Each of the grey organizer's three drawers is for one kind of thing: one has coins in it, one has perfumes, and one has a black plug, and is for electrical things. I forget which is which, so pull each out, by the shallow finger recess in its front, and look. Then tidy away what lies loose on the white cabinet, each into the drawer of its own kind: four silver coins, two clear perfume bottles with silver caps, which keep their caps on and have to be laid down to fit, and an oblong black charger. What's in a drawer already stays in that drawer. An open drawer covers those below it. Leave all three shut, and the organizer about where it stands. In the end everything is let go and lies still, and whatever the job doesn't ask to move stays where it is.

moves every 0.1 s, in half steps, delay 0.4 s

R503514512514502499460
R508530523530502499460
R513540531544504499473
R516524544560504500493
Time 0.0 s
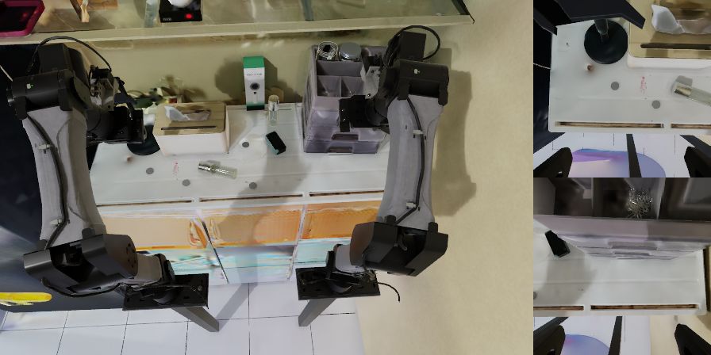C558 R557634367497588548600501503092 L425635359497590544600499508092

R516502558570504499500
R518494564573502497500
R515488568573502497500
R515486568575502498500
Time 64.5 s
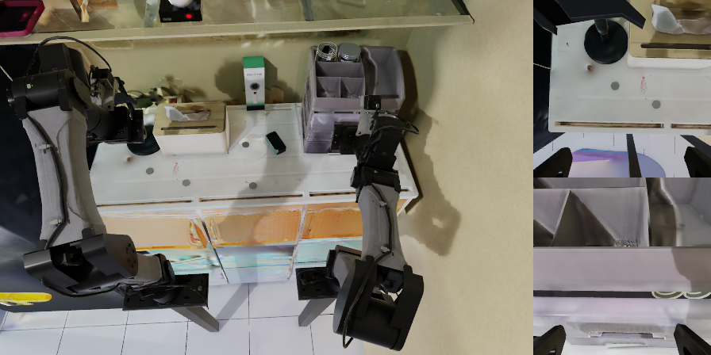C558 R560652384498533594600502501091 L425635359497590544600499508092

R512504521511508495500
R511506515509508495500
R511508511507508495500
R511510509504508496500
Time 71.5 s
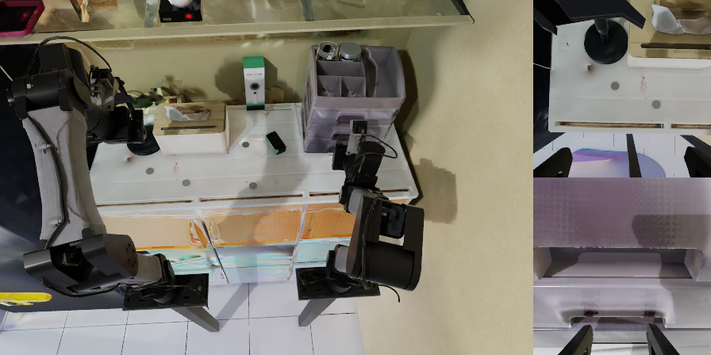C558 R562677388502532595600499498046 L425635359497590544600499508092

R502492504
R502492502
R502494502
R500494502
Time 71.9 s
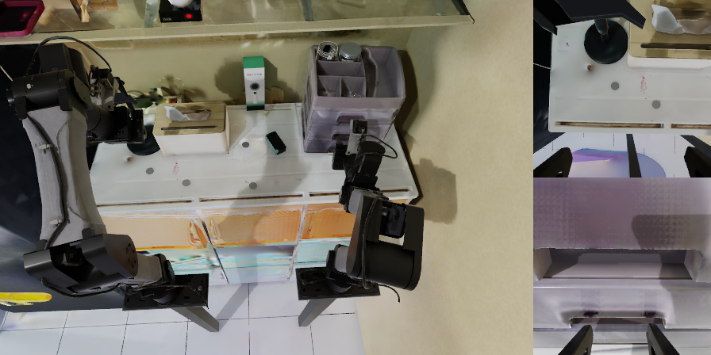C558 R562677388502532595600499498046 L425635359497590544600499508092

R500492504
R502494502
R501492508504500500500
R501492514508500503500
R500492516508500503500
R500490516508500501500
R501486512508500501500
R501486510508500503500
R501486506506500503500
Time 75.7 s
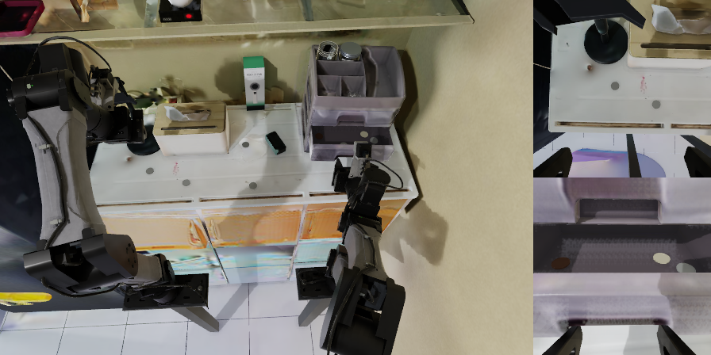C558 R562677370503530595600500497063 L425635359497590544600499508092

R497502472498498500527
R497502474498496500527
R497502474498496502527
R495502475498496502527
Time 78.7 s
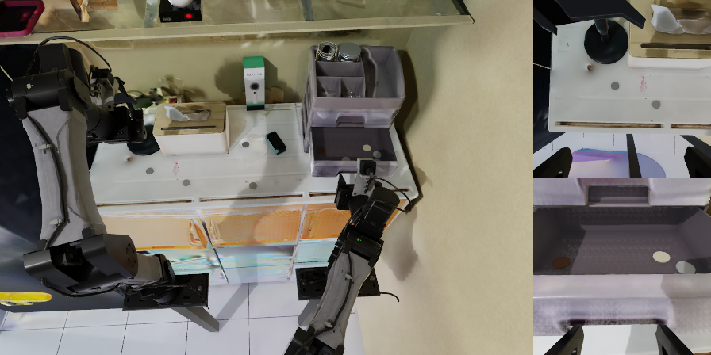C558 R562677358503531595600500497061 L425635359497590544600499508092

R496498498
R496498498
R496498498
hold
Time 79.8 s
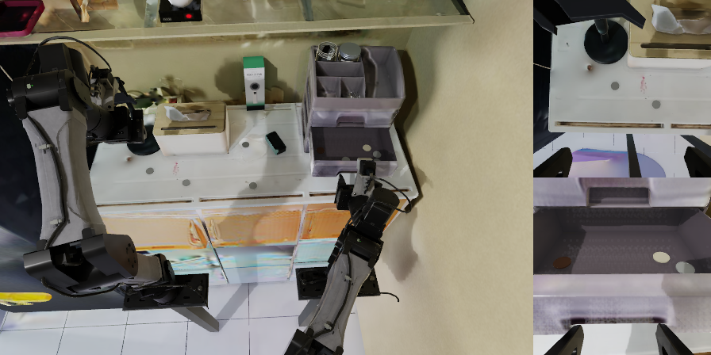C558 R561677358503530595600499497061 L425635359497590544600499508092

R501490472496498500500
R502482446492500499500
R482474444478500504500
R450480457463494512500
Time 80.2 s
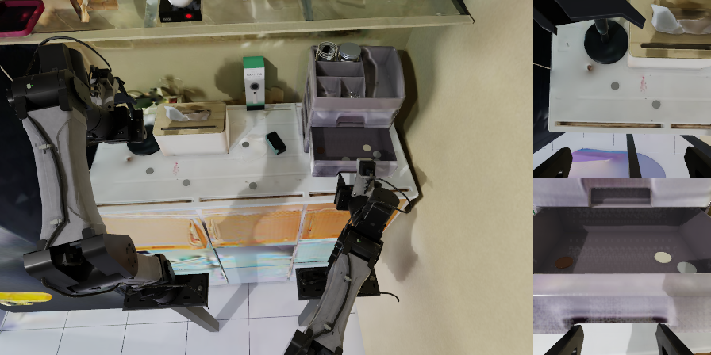C558 R561677358502530595600500498061 L425635359497590544600499508092

R421514468447496525500
R427546464437512524500
R443560464433532523500
R473554467434552517500
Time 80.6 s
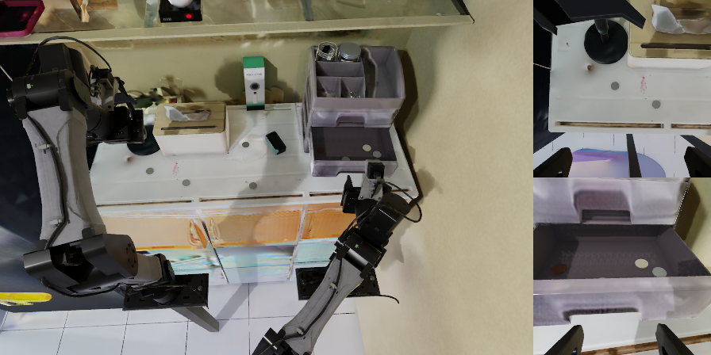C558 R560666351504531595600497497061 L425635359497590544600499508092

R494538483441568508500
R494526497449572503500
R485516509456570499500
R472512515462564498500
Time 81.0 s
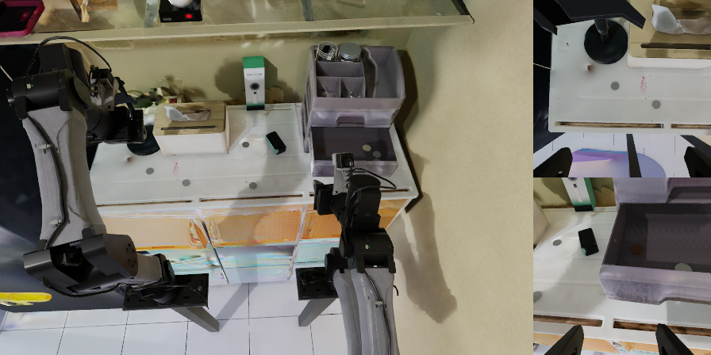C558 R538668346483557580599511513061 L425635359497590544600499508092

R485508512476550498500
R479508512476544498500
R471508513474538497500
R471506513476530496500
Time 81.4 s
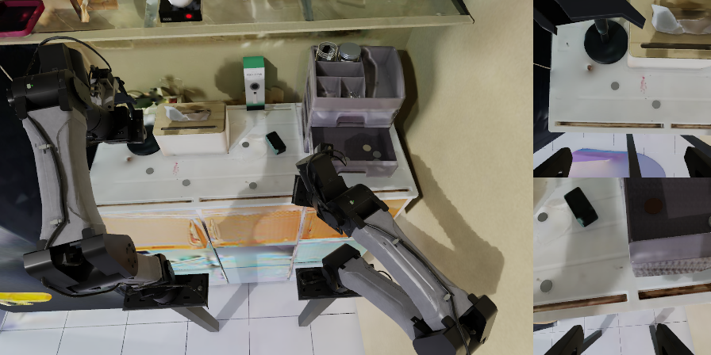C558 R528671347497579561598514487061 L425635359497590544600499508092

R460516514470528497500
R455518507464526498500
R461512506470520499500
R455516503466520500500
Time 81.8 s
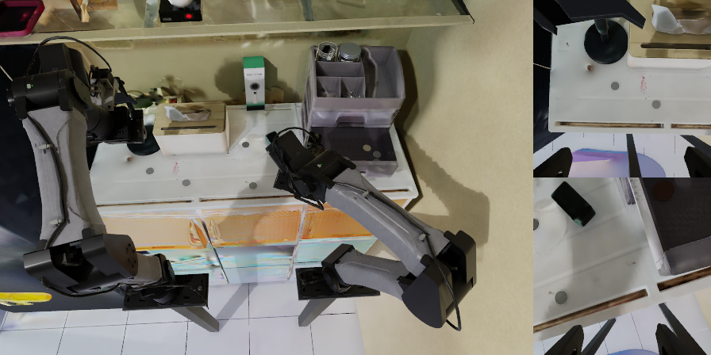C558 R520670353503587550594514469061 L425635359497590544600499508092

R454516497458522500500
R462516496462518496500
R460518496458518498500
R463520486452520497500
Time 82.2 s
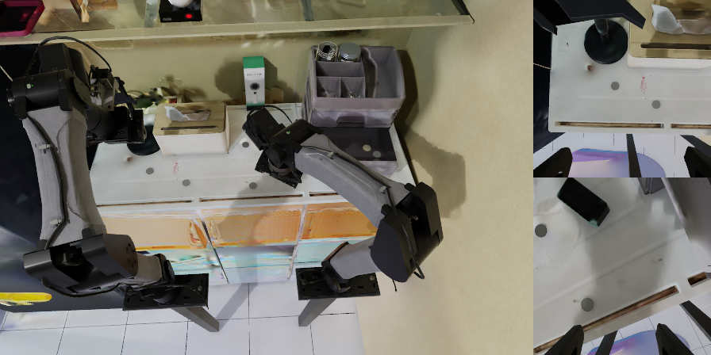C558 R511670358503592538589515458061 L425635359497590544600499508092

R473518487460516494500
R478536484460516494500
R491548475459516490500
R488550483461516492500
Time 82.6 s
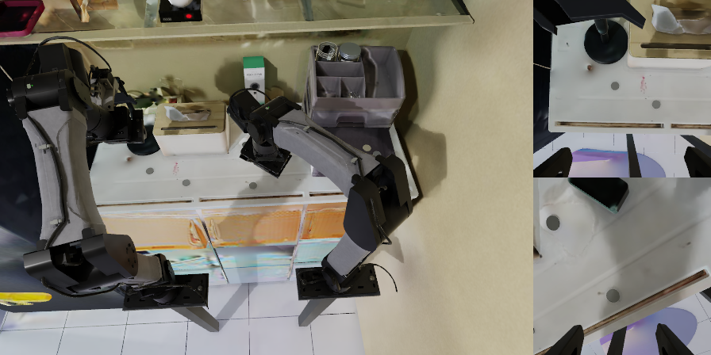C558 R500668362499597524585514449061 L425635359497590544600499508092

R496546481467514489500
R510546477473510487500
R519544476481508486500
R523548476483506486500
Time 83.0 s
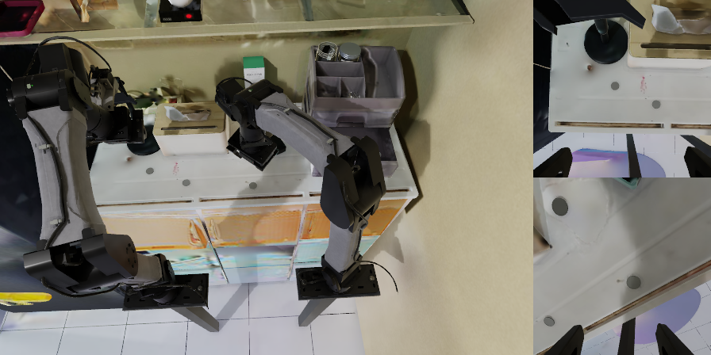C558 R492670364495599511582510443061 L425635359497590544600499508092

R522552478484506484500
R522556480486504484500
R520556482488504485500
R522558482488504485500
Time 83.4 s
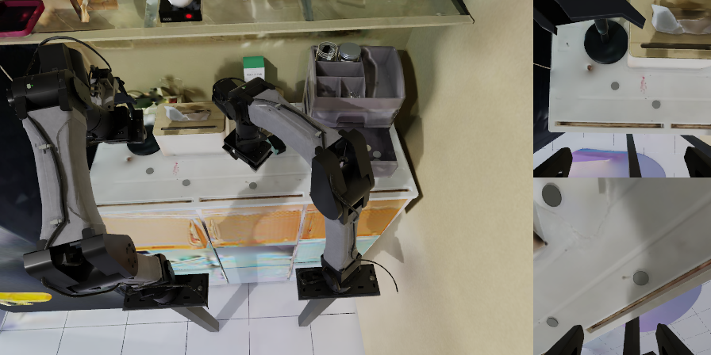C558 R491673364494600506580509441061 L425635359497590544600499508092

R522554482488504485500
R520548484488504485500
R520542484488504485500
R522542484488504485500
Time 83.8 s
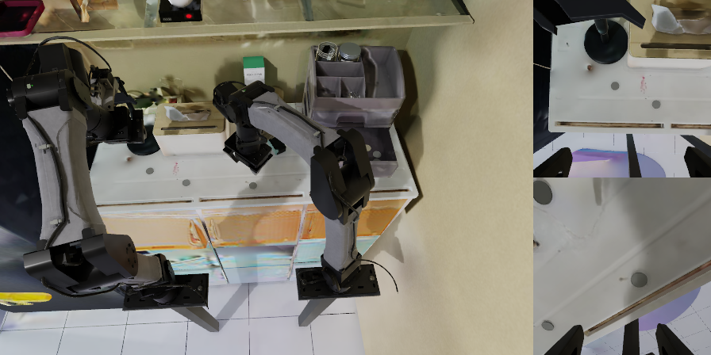C558 R491676363494600505580507440061 L425635359497590544600499508092

R522542482488504485500
R522542482488504485500
R524542480488504485500
R524542480486504484500
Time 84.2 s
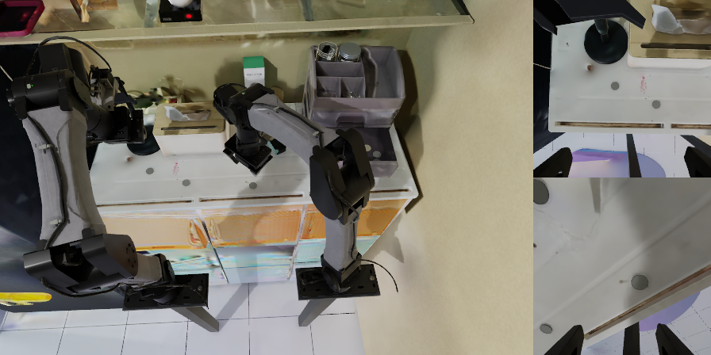C558 R491676364494600505580508440061 L425635359497590544600499508092

R524540480486504484500
R524538480488502483500
R524538480488502483500
R524538480488502483500
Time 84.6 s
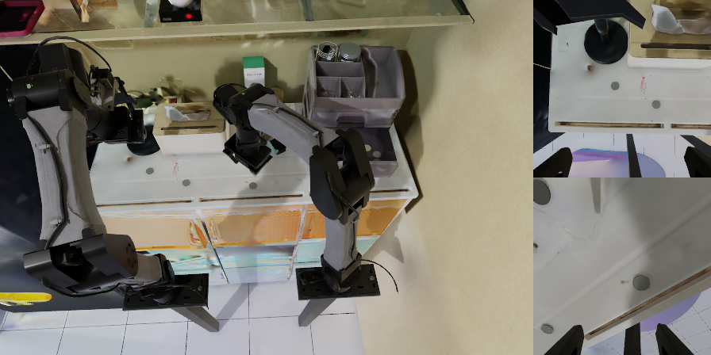C558 R491677364493600505580508440061 L425635359497590544600499508092

R524538480488502483500
R524538480488502483500
R524538480488502483500
R522534482488502485500
R520524486491502487500
R515510489495502489500
R515504491497502492500
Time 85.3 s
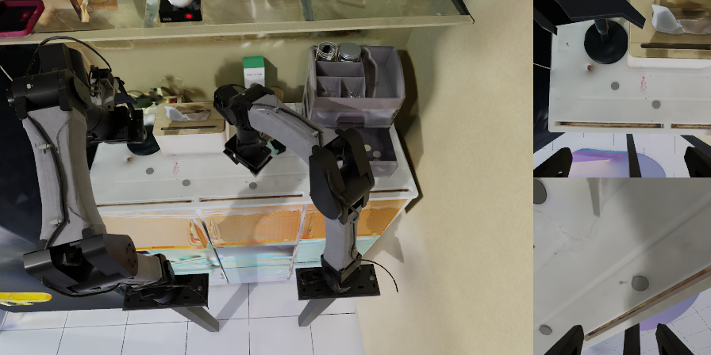C558 R491679363495600503580506440061 L425635359497590544600499508092

R515504491497500492500
R515504491497500492500
R515504491497500492500
R515504491497500492500
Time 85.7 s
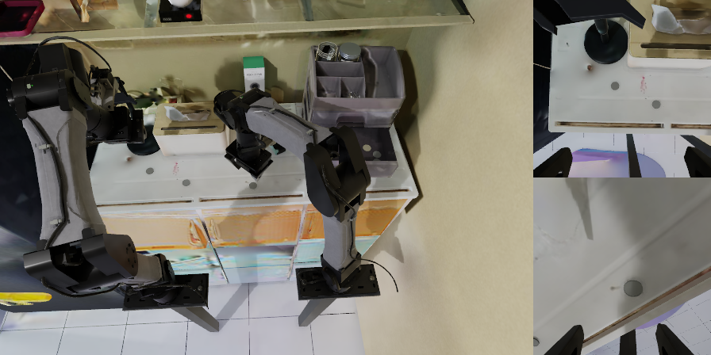C558 R492681362497600500579503439061 L425635359497590544600499508092

R515504491497500492500
R515504491497500492500
R513504493499500492500
R511504495499500494500
R506502497
R504500498
hold
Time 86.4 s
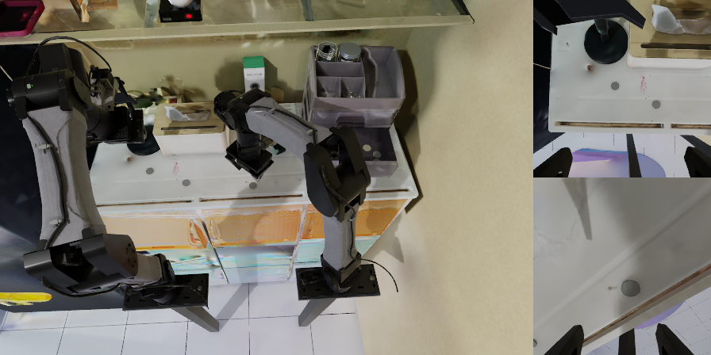C558 R493681362499600500579501439061 L425635359497590544600499508092

hold
hold
R504518498500500498495
R506534497500500498495
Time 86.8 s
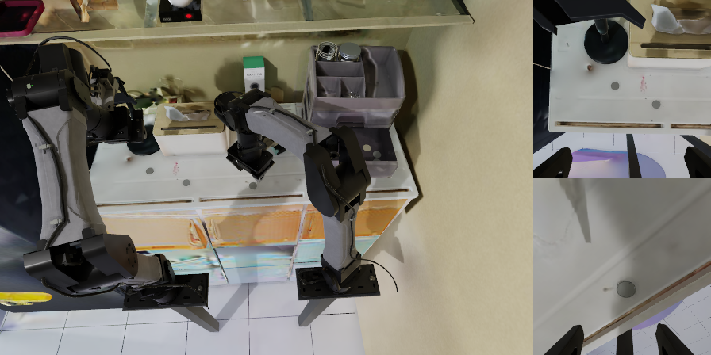C558 R493681361500600499579500439061 L425635359497590544600499508092

R504548496502500500492
R497548506506500505493
R488546515509500507495
R484542520511500509500
R484530522511500509500
R484528522511500507500
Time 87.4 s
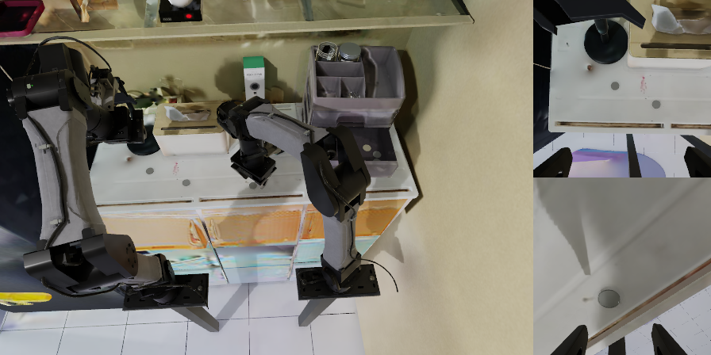C558 R496689358504600494579493439051 L425635359497590544600499508092

R486526523509500507500
R486524521509500507500
R488520519508500505500
R488520517508500505500
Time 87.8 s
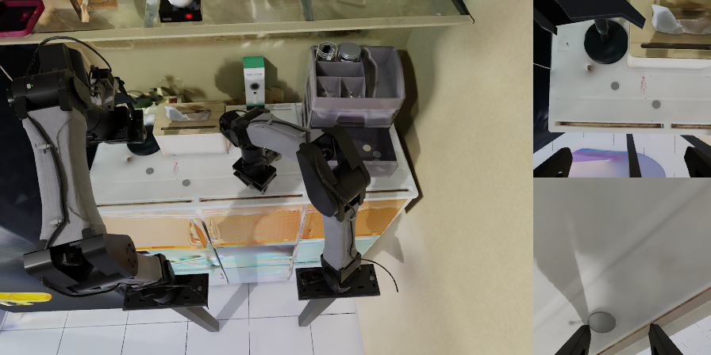C558 R496694358503600495579495439050 L425635359497590544600499508092

R488520517508500505495
R488520517508500505495
R490520515506500505492
R491520513506500505492
R493520511506500503492
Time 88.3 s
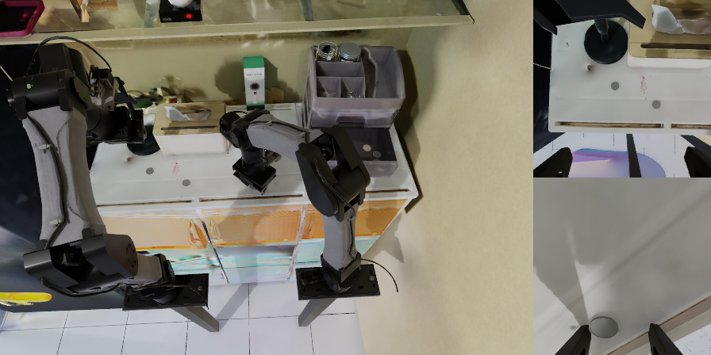C558 R496695358503600496579496439047 L425635359497590544600499508092

R495518510504500502492
R497518508502500500492
R497518508502500500492
R497518508502500500492
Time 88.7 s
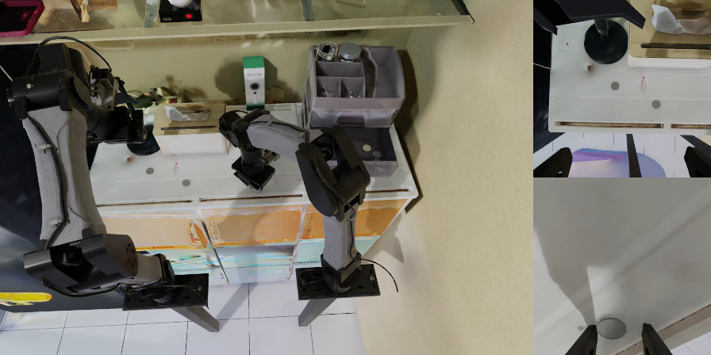C558 R495695359501600498579498439036 L425635359497590544600499508092

R497518508502500502492
R495518508502500502492
R495518508502500502492
R495518508502500502495
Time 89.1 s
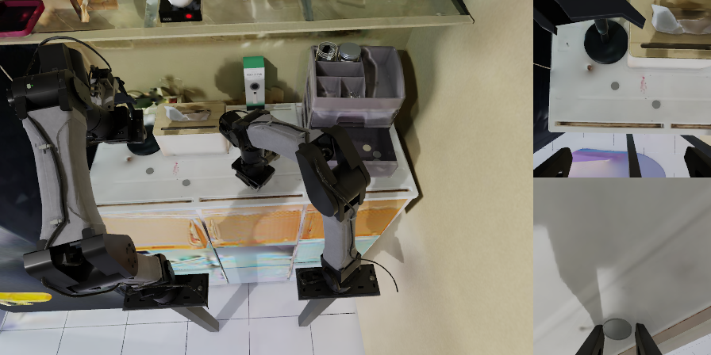C558 R495695359501600498579498439024 L425635359497590544600499508092

R495518508502500502495
R495502508502500502506
R495486508
R495486508
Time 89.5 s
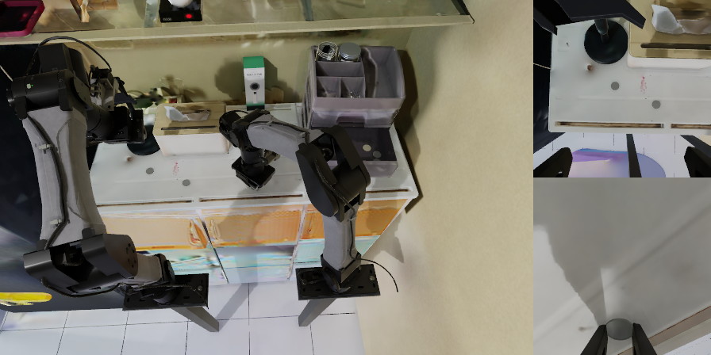C558 R495695359501600498579498439022 L425635359497590544600499508092

R495486508
R495486508
R495486508
R495486508
R495486508
R497488506
R498492504
R500496502
R500496502
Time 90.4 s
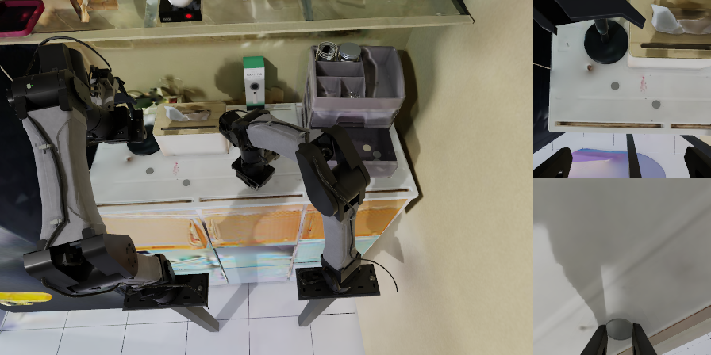C558 R495694360501600499579498439022 L425635359497590544600499508092

R500496502
R500496502
R498496502
R498496502
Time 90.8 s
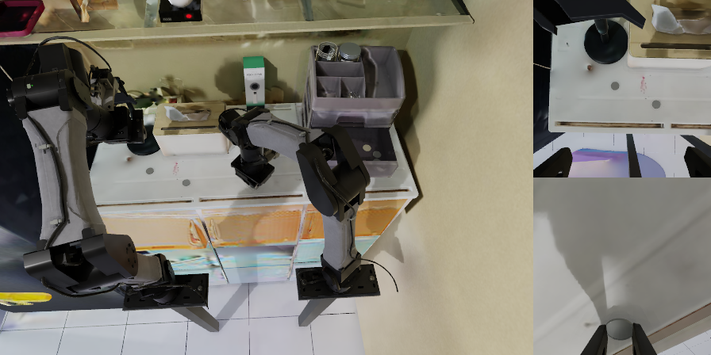C558 R495694360501600499579499439022 L425635359497590544600499508092

R498496502
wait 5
R502468500
R504436502502502500500
R527402509508512501500
R555384508512522501500
R590382507516536500500
R605382511522544500500
R611386513522546498500
R609390515522546498500
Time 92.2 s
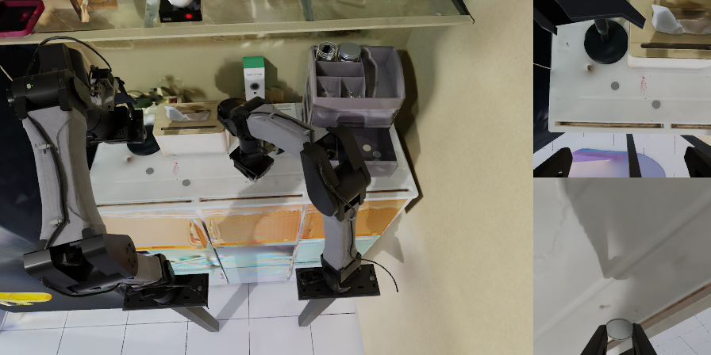C558 R496684363499600501577501436022 L425635359497590544600499508092

R613398514524546500500
R620404508524544500500
R614430508520540500500
R601452514518536500500
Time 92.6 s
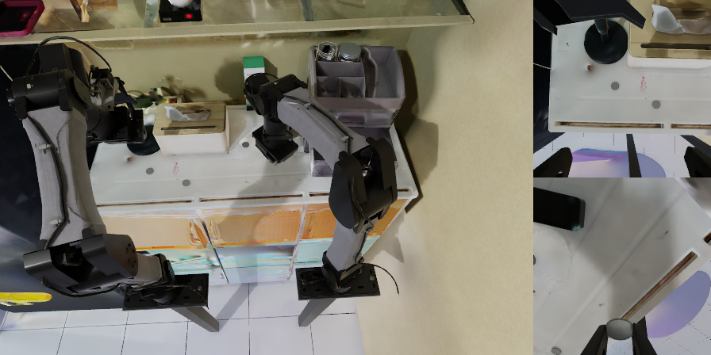C558 R513666367500599511560509420022 L425635359497590544600499508092

R589474519516532500500
R559484516512520499500
R552500523512518499500
R551514531514516499500
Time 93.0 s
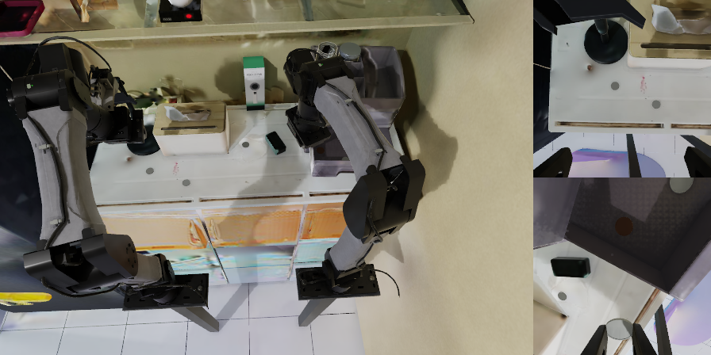C558 R531655370502598520539517410022 L425635359497590544600499508092

R564530541514520499500
R545526535512514499500
R523536533512506499500
R507544531512500499500
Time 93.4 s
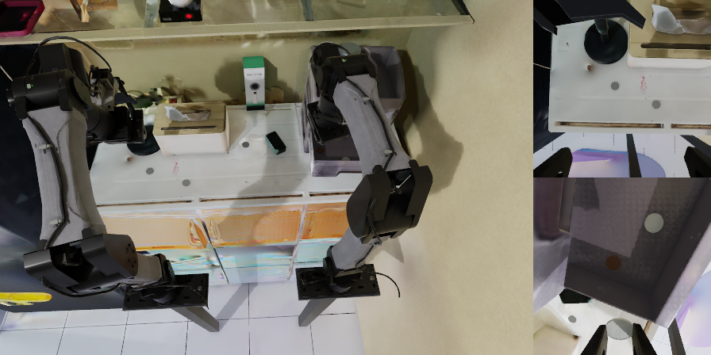C558 R542655372505598520527518405022 L425635359497590544600499508092

R505556527510500499500
R507546529512500499500
R505534531514498499500
R503524528514498499500
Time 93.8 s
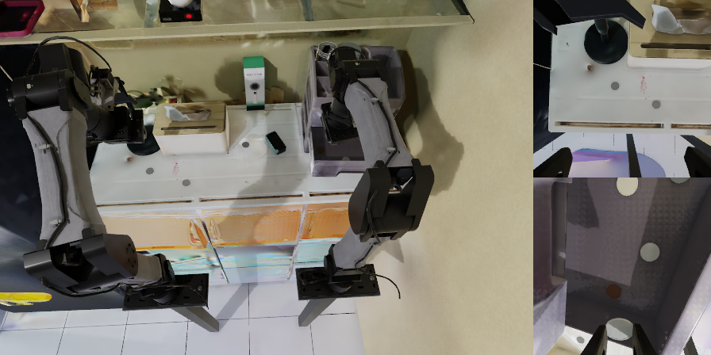C558 R548661374507598519520518404022 L425635359497590544600499508092

R502522524512498499500
R502522520510498499500
R502524516510498501500
R502524516508498501500
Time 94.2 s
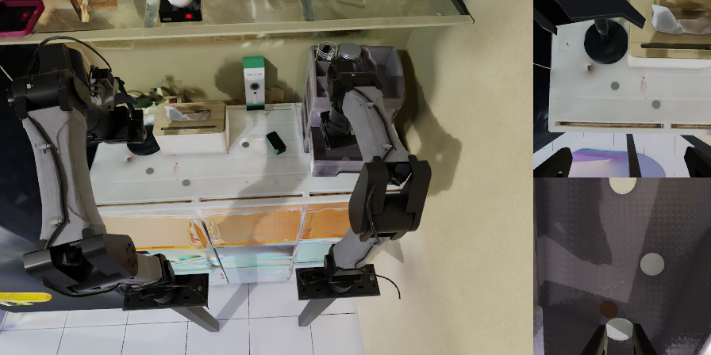C558 R549668376507598520519518404022 L425635359497590544600499508092

R500522516508498501500
R498518516510498501500
R497516514508498501500
R497512512508498501500
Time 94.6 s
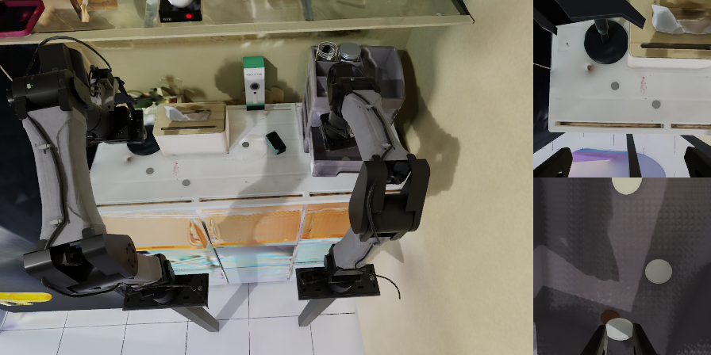C558 R549671376507598521519519404022 L425635359497590544600499508092

R497506514508498501514
R497506512508498501509
R497506510506498501500
R497508510506498501500
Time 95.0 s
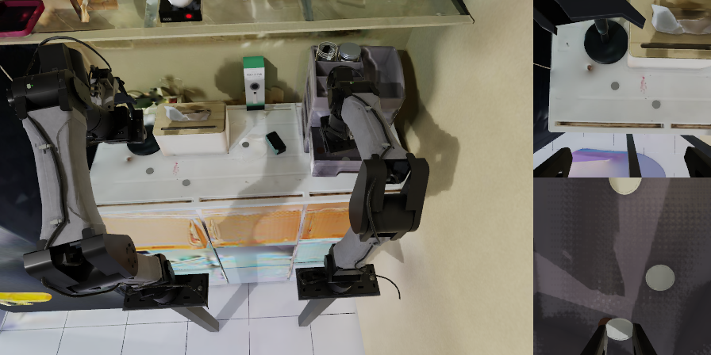C558 R549672377507597521519520404022 L425635359497590544600499508092

R497508510506498501500
R497506510506498501500
R497508510506498501500
R497508510506498501500
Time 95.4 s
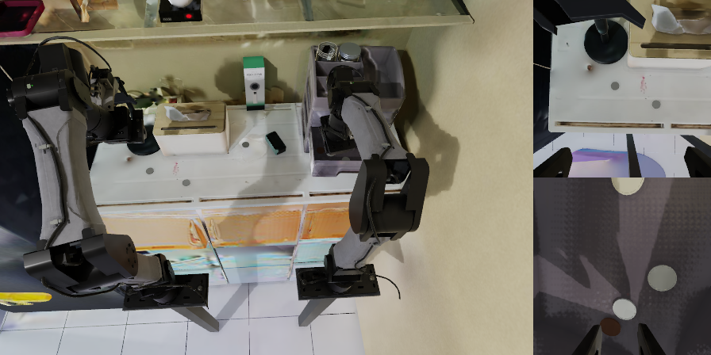C558 R549672377507597522519520404031 L425635359497590544600499508092

R497508510506498501500
R497508510506498501500
R497506510506498501500
R497504508506498501500
R497502508
R497500506
R498500504
hold
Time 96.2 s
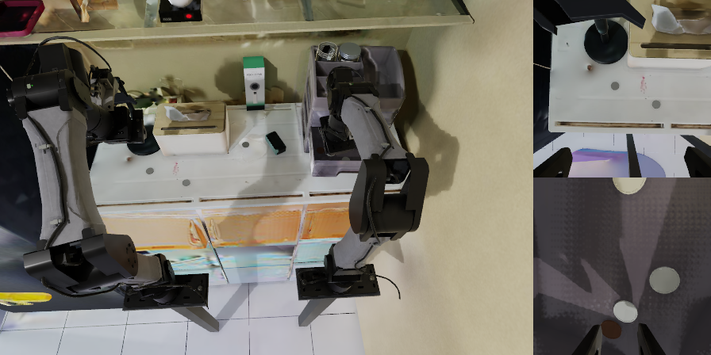C558 R549673378507597522519521404031 L425635359497590544600499508092

hold
R496470500
R494442495
R479400486
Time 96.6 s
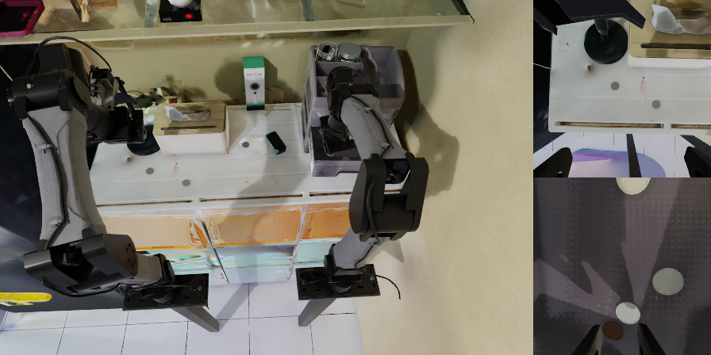C558 R549673378507597523519521404031 L425635359497590544600499508092

R462372474506498503500
R440396460501500506519
R423432446497500508519
R418456439495504508510
R442466454497506506500
R443476472499508506500
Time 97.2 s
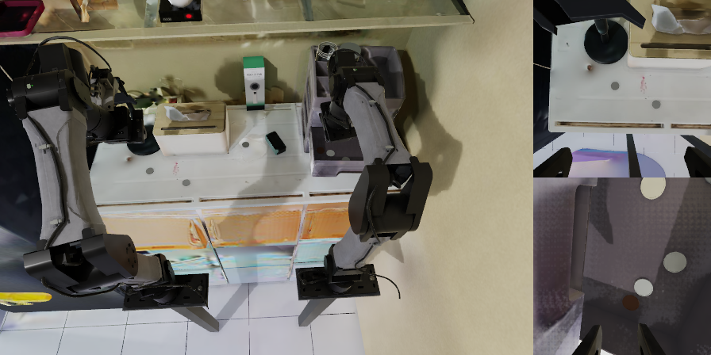C558 R545657380505596529521527406040 L425635359497590544600499508092

R437488483501508506500
R419498488501506508500
R436500493501506506500
R441514504500508504500
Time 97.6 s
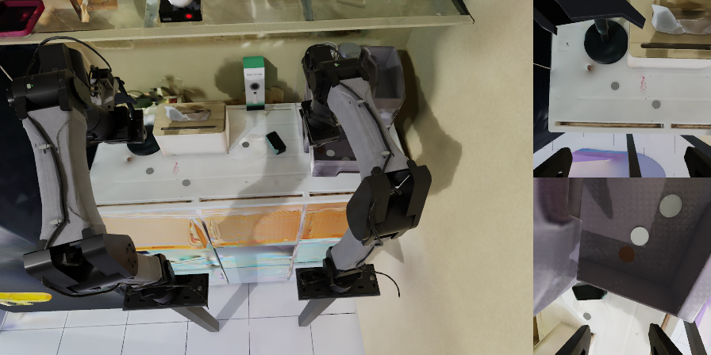C558 R534655374502597525521524405049 L425635359497590544600499508092

R434526513498508504500
R420536518498506504500
R434526517500506504500
R437526524499508506500
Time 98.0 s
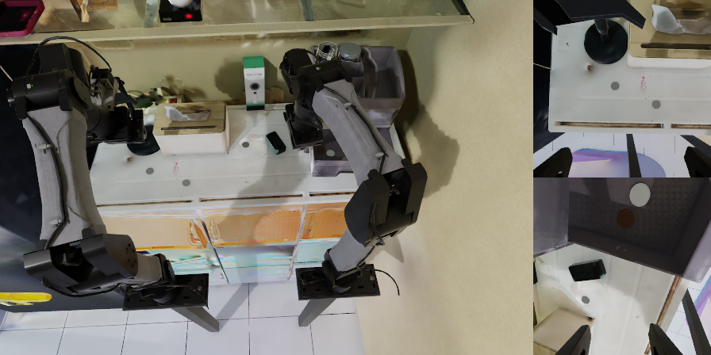C558 R523656371499597524521524405049 L425635359497590544600499508092

R435528527499508508500
R420538532497506510500
R431528525499504510500
R432528533495506514500
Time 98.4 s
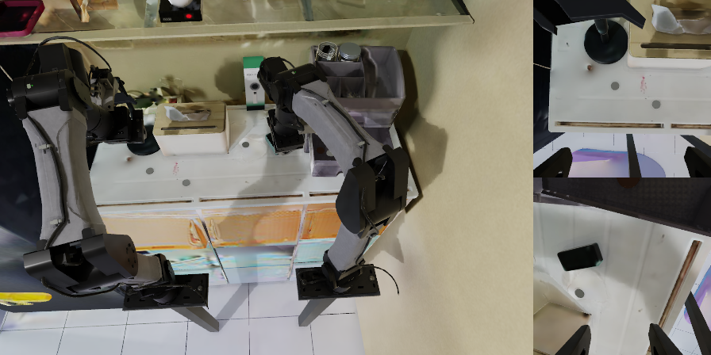C558 R513662372498598520521520404049 L425635359497590544600499508092

R434528539492508519500
R425540549488508521500
R438536534488506517500
R445530543486506521500
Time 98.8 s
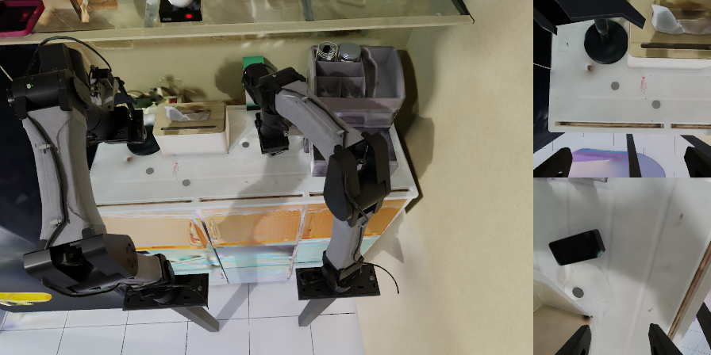C558 R506669376498598517519518403049 L425635359497590544600499508092

R451522549486506523500
R452520553484506522500
R465526543480506518500
R476520520480504514500
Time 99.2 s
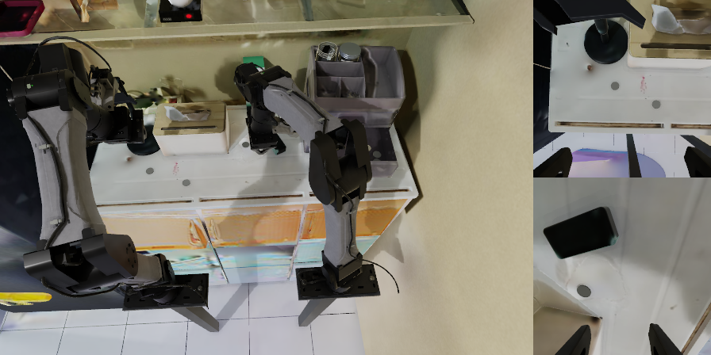C558 R498676383492599512516513402049 L425635359497590544600499508092

R483512508480504514500
R487508505481502512500
R489506509481502512500
R491512505481502510500
